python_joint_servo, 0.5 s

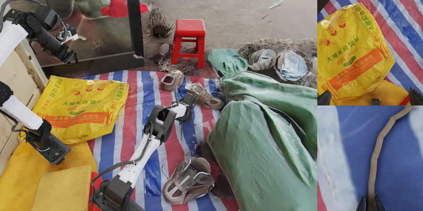R joints 7 172 137 -27 -8 -13, 628 -131 15, 46 21 -86, 38 -93 -2, 9. L joints 13 78 99 -85 6 10, 273 279 461, 44 1 -90, 3 -100 1, 92. Camera -107 -495 969, 55 41 -72, 60 -80 0
right.servo_j([0.120, 2.999, 2.394, -0.463, -0.140, -0.229])
right.gripper.move(0.009)
left.servo_j([0.228, 1.358, 1.721, -1.487, 0.100, 0.177])
left.gripper.move(0.092)

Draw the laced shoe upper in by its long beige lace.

right.servo_j([0.119, 2.995, 2.374, -0.453, -0.136, -0.230])
right.gripper.move(0.000)
